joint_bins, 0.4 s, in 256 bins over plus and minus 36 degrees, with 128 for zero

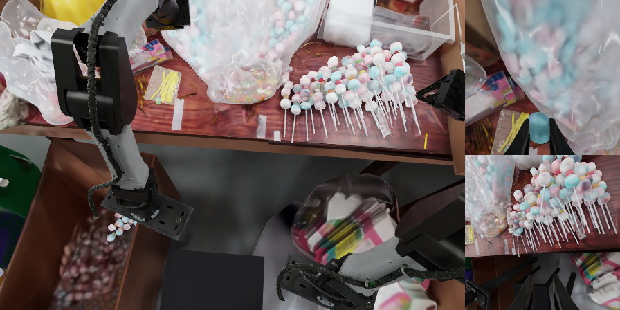R joints -15 104 105 -77 -32 -16, 391 -244 241, 34 46 -82, 16 -89 -43, 22. L joints 14 104 86 -47 -2 -12, 425 343 148, 41 13 -90, 44 -90 6, 20. Camera -65 -25 814, 32 14 -94, 40 -92 0

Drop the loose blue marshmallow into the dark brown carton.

128 128 128 128 128 128 60 206 88 104 101 123 60 56
